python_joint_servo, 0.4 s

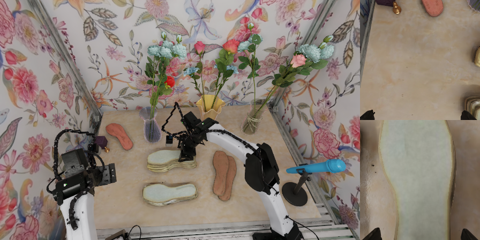R joints 37 131 116 -57 -26 -47, 370 72 108, -3 52 -85, 100 -1 -4, 75. L joints 23 59 63 -61 9 13, 238 377 218, 56 6 -83, 13 -99 1, 80. Camera -80 79 883, 65 -2 -76, -5 -100 -2
right.servo_j([0.644, 2.281, 2.032, -0.991, -0.451, -0.820])
right.gripper.move(0.075)
left.servo_j([0.397, 1.025, 1.092, -1.073, 0.157, 0.227])
left.gripper.move(0.080)

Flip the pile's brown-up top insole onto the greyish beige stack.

right.servo_j([0.645, 2.274, 2.082, -1.054, -0.433, -0.800])
left.servo_j([0.330, 0.754, 0.842, -0.795, 0.530, 0.545])
left.gripper.move(0.081)
